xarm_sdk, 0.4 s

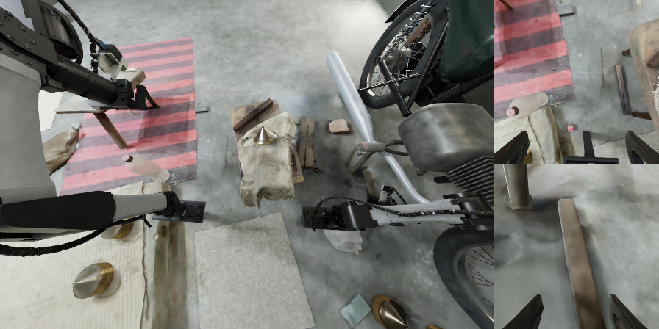R 147 -706 64, 70 -34 -63, -22 -94 25, 66. L 272 360 583, 47 2 -88, 2 -100 -1, 93. Camera -39 5 884, 40 4 -92, 5 -100 -3
right.set_servo_cartesian([146.7, -705.7, 64.2, 158.0, -47.4, 3.2])
right.set_gripper_position(599)
left.set_servo_cartesian([271.9, 359.9, 583.1, -179.1, -27.8, 0.6])
left.set_gripper_position(850)

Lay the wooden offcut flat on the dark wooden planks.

right.set_servo_cartesian([149.7, -719.1, 53.5, 159.2, -47.1, 0.3])
right.set_gripper_position(593)
